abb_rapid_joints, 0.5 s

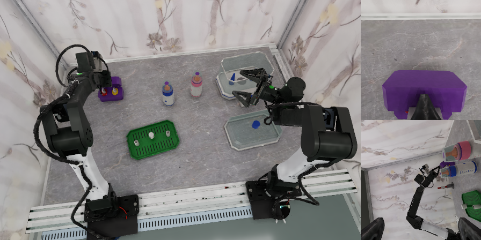R joints -10 94 33 67 -72 109, 361 -217 221, 50 87 2, -18 13 -97, 96. L joints 2 119 89 -21 4 4, 541 332 110, 65 -2 -76, -3 -100 0, 0. Camera -108 42 872, 46 -3 -89, -11 -99 -2
T_ROB_R: MoveAbsJ [-9.8,93.7,32.9,67.0,-71.9,109.0], vmax, fine, tool0;
T_ROB_R: g_MoveTo 95.8;
T_ROB_L: MoveAbsJ [2.1,118.5,88.8,-21.0,4.1,3.8], vmax, fine, tool0;
T_ROB_L: g_MoveTo 0.0;

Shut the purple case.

T_ROB_R: g_MoveTo 96.6;
T_ROB_L: MoveAbsJ [2.7,110.0,69.3,-10.4,4.3,4.3], vmax, fine, tool0;
